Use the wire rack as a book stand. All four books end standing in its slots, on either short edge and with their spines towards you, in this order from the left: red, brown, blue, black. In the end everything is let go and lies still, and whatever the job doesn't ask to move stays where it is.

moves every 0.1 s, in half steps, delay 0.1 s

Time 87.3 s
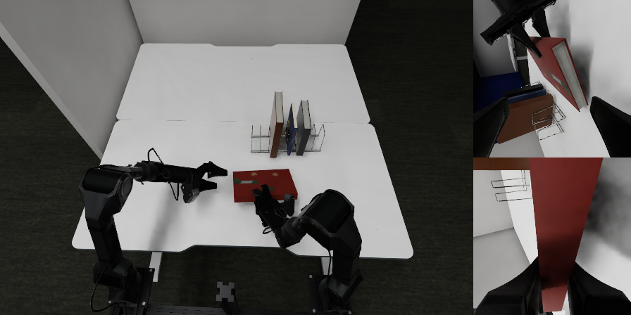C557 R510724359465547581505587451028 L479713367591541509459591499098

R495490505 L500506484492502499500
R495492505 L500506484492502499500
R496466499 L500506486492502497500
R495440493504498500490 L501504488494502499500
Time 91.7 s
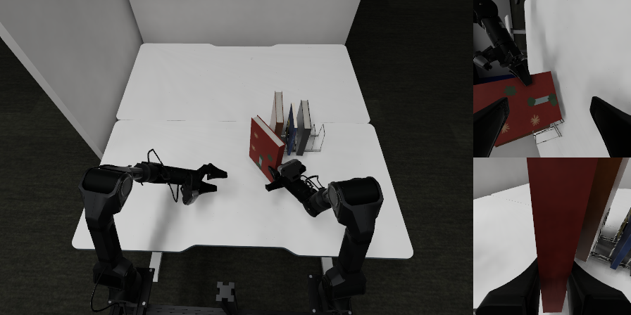C557 R526715384451533580586502552027 L479713365591541507459591497098

R499482510506500501490
R501486508
R500490504
R500492502
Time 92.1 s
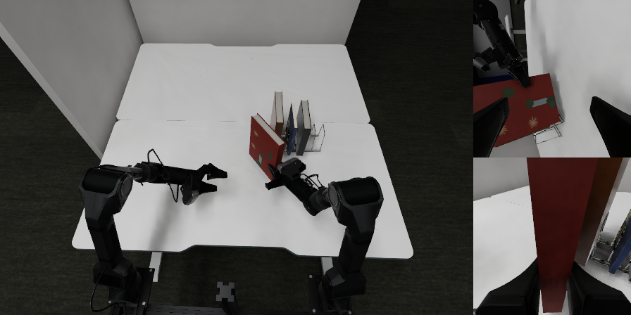C557 R526714385451532581586501551027 L479713365591541507459591497098

R500494500
R500494500
R500496500
hold
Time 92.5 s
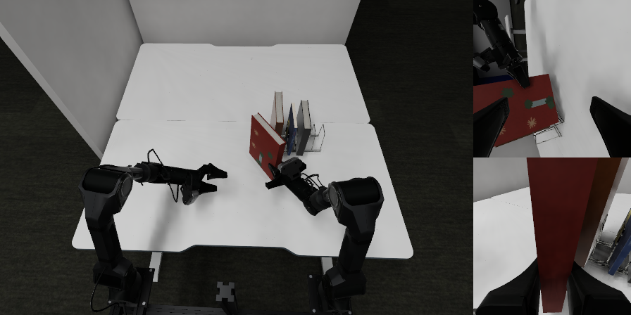C557 R526713385451531581586501551027 L479713365591541507459591497098

hold
hold
R509502507504500498490
R516504514505502495490
R520504518505502495490
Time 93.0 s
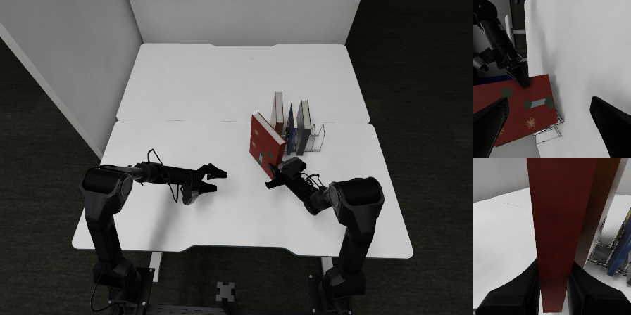C557 R527713386451530582586499551027 L479713365591541507459591497098

R518508518
R518510514
R516512512
R496514500496514499490
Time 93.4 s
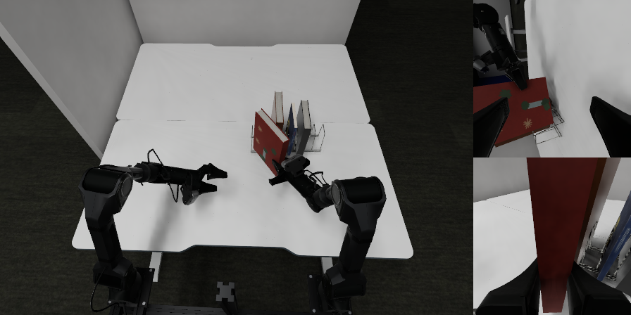C557 R530712389452528583586497551027 L479713365591541507459591497098

R477514493494532501490
R465514492494546501490
R461514493494552501490
R461514497494552499490
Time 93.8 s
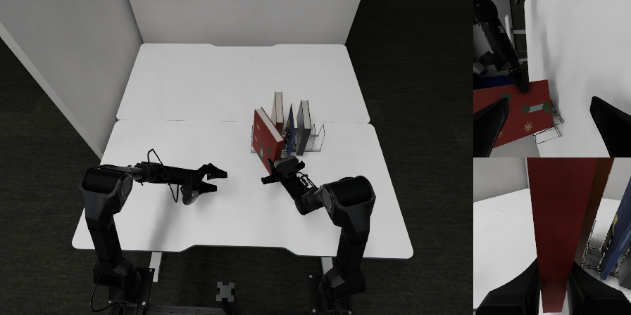C557 R524712389468527591594498534027 L479713365591541507459591497098

R458516503494552499490
R463518511494546499490
R467520514492540499490
R471522524492532499490
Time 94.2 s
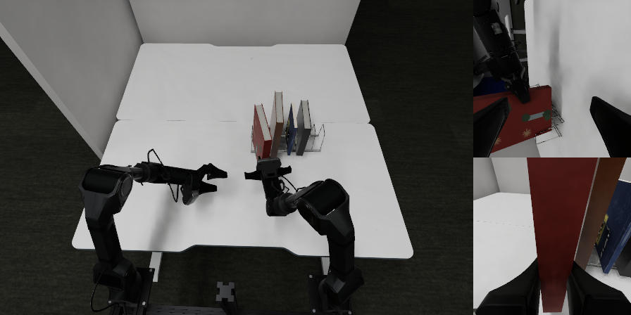C557 R516711391492526596600498509027 L479713365591541507459591497098

R472524534492528499490
R479524545492520499490
R484524550492514499490
R492528553492506497490
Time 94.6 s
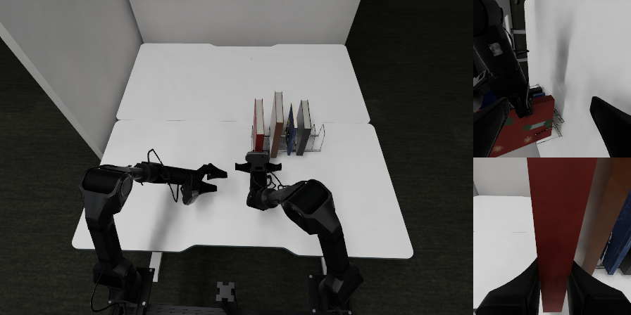C557 R512711399505526596600499495027 L479713365591541507459591497098

R498530553492502497490
R500528536492498497490
R498526531494498497490
R498526531494498497490
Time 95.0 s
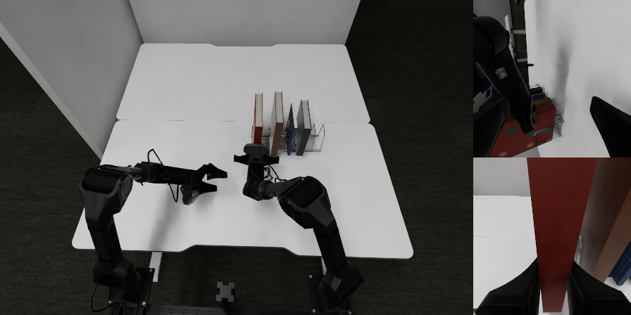C557 R512713406507527596600499493027 L479713365591541507459591497098

R498524531496498497490
R499524524494496497490
R498520514494496499490
R497522512494496499490
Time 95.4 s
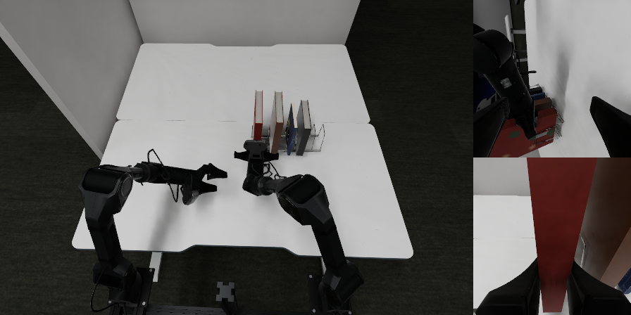C557 R513714411507528596600498493027 L479713365591541507459591497098

R497524512496496499490
R498528514496496497490
R497526510496498497490
R497526506496498499490
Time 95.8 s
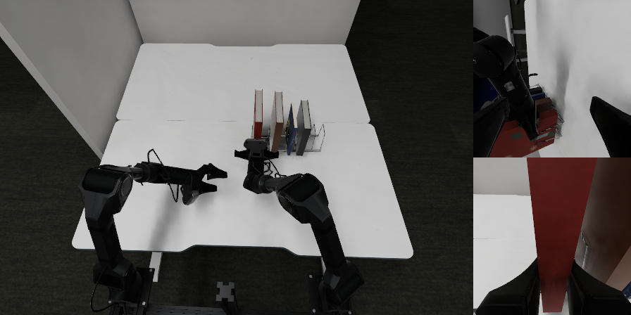C557 R513715413507527596600498494027 L479713365591541507459591497098

R496526502494498499490
R496522500
R496520499
R496518499
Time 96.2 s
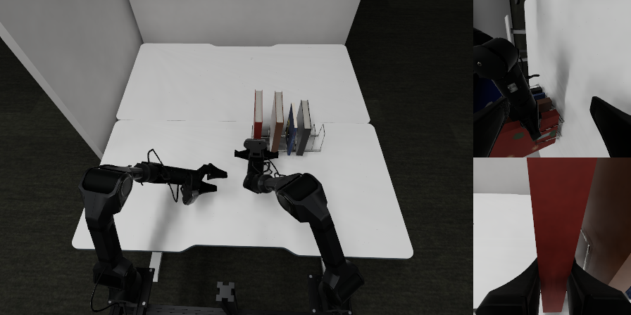C557 R513716413507527596600498493027 L479713365591541507459591497098

R496518499
R496518499
R496518499
R496516499
R496510499
R498504498
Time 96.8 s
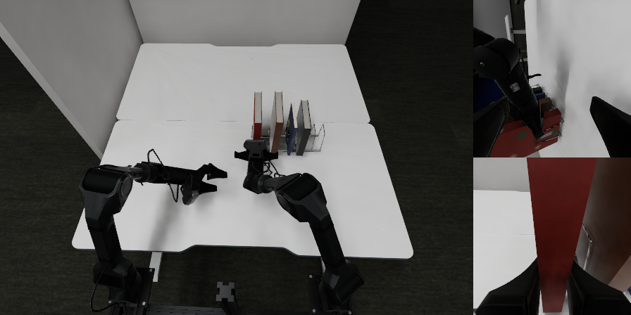C557 R513718413506529595600497494027 L479713365591541507459591497098

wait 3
R500502498500498500519
R500502498500498500519
R500502498500500500515
R502504498
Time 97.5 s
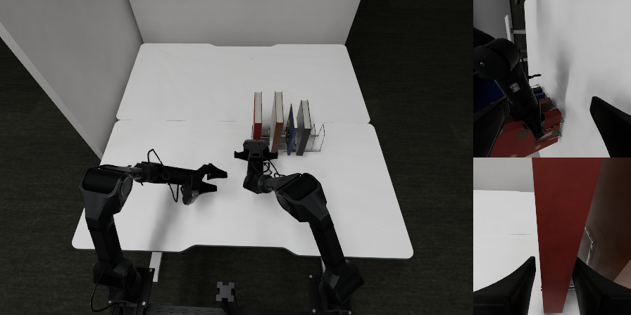C557 R512718413506529596600497495045 L479713365591541507459591497098

R502504498
R502504498
R502504498
R501496476
R500488454
R499488460
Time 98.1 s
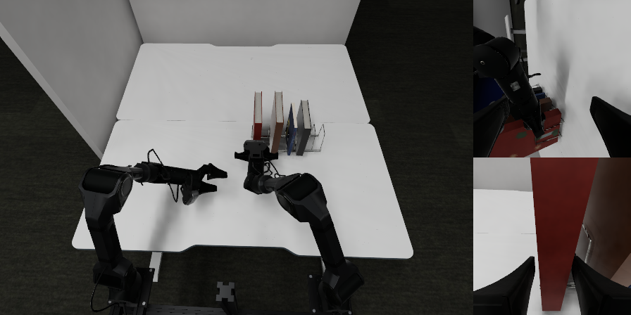C557 R513718411507530595600496494045 L479713365591541507459591497098

R493480459
R495480458
R499480456
R498486470
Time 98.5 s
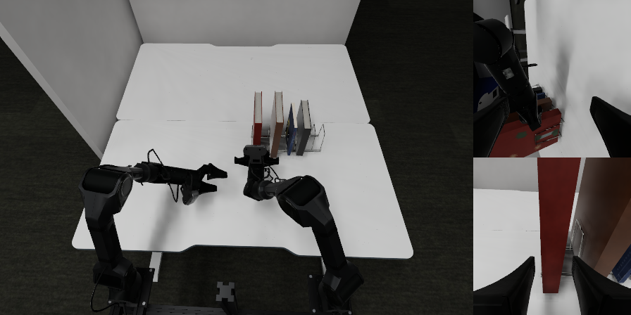C557 R513715404506529595600496495045 L479713365591541507459591497098

R499488476
R499488478
R497490476
R497490478
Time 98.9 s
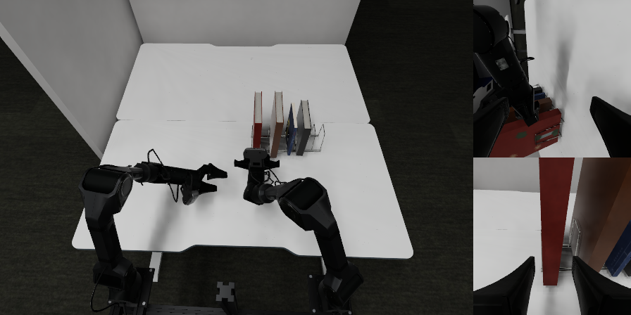C557 R512714401507529595600496494045 L479713365591541507459591497098

R497490478
R499490478
R499490478
R498492484
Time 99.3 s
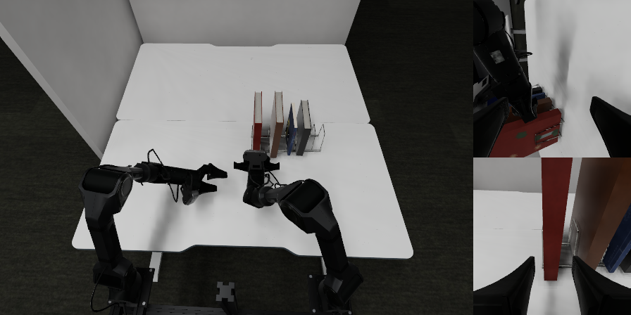C557 R512713398506529595600496494045 L479713365591541507459591497098

R499494490
R499496494
R500496496
R500496496
R500496496
R500498498
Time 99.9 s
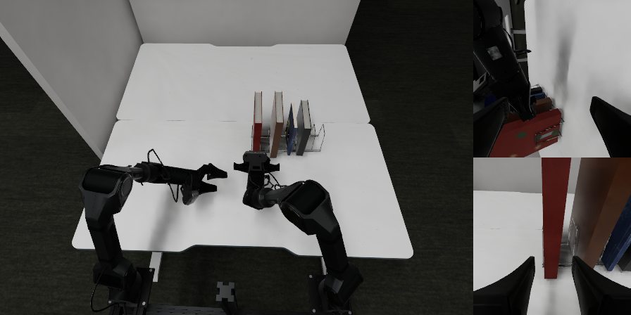C557 R512712397507529595600497494045 L479713365591541507459591497098

hold
hold
hold
hold
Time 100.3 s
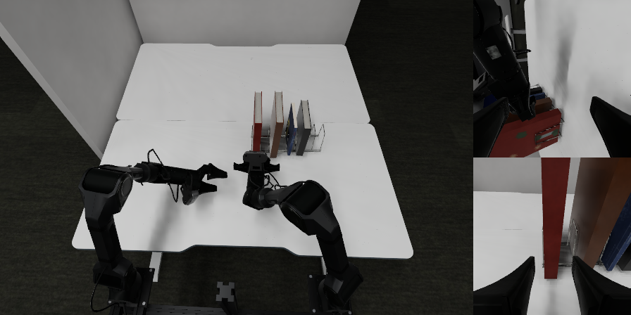C557 R512712397507529596600497494045 L479713365591541507459591497098

hold
hold
hold
hold
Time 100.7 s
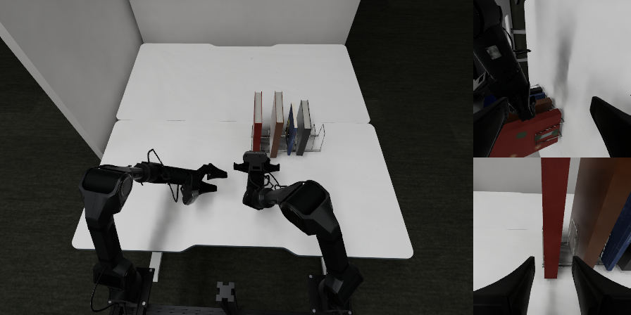C557 R512712397507529596600497494045 L479713365591541507459591497098

hold
hold
hold
hold
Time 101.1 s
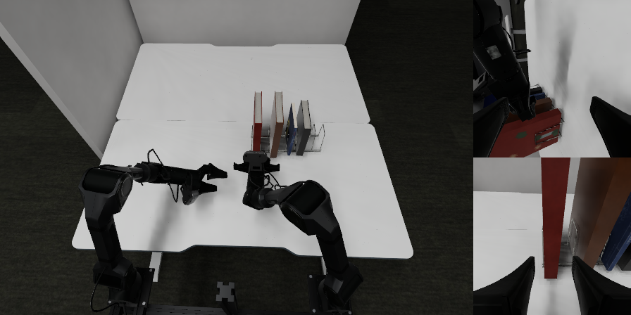C557 R512712397507529596600497494045 L479713365591541507459591497098

done
